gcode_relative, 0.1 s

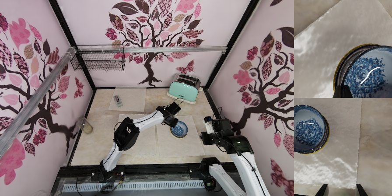R 156 -292 179, 49 5 -87, 9 -100 0, 35. L 294 -136 95, 21 -43 -88, -65 -73 20, 3. Camera -126 69 880, 65 -2 -76, -3 -100 1

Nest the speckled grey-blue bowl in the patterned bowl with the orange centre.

T1 G91 G1 X0.0 Y0.0 Z0.0 A0.0 B0.0 C0.0 S36.7
T2 G91 G1 X0.0 Y0.0 Z0.0 A0.0 B0.0 C0.0 S0.0
